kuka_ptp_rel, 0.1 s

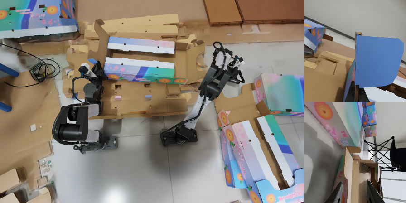R joints -33 131 106 -74 74 23, 264 -595 156, -56 -78 -29, -34 -10 93, 37. L joints -7 84 19 74 -2 -24, 388 192 232, 98 -7 16, -13 -90 41, 3. Camera -151 -29 1017, 36 -6 -93, -8 -100 3

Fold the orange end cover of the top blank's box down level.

R: PTP_REL {A1 0.00, A2 1.03, A3 0.31, A4 -0.71, A5 0.36, A6 0.91}
R: GRIP(42.6)
L: GRIP(0.0)
